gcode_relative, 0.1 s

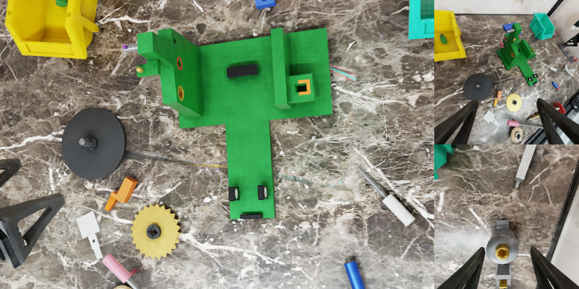R 397 -452 50, 28 3 -96, 19 -98 2, 72. L 284 205 205, 52 -48 -71, -41 -87 28, 94. Camera 299 -189 692, 7 32 -95, 3 -95 -32

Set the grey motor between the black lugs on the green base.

T1 G91 G1 X0.1 Y-0.1 Z-1.2
